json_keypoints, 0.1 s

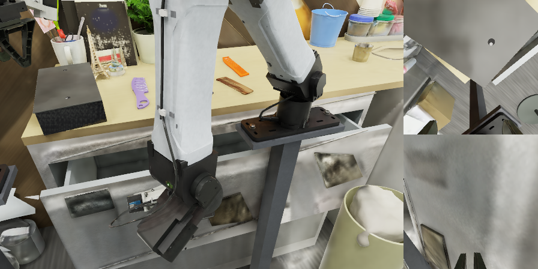R 2 -82 -113, 72 -4 -69, 69 -2 72, 8. L 159 181 153, 5 -5 -100, -73 -69 0, 58. Camera -386 9 302, 79 -26 -56, -31 -95 -1
{"right": {"points": [-83.9, -77.5, -29.9, -7.4, -81.4, -123.4, 12.3, -82.1, -103.0]}, "left": {"points": [153.0, 187.2, 272.6, 130.7, 153.9, 152.9, 187.6, 207.6, 153.0]}}

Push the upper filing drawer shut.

{"right": {"points": [-82.7, -77.5, -29.6, -6.3, -81.1, -123.1, 13.2, -81.7, -103.0]}, "left": {"points": [153.2, 187.0, 272.7, 130.7, 153.3, 153.0, 188.1, 207.7, 153.0]}}
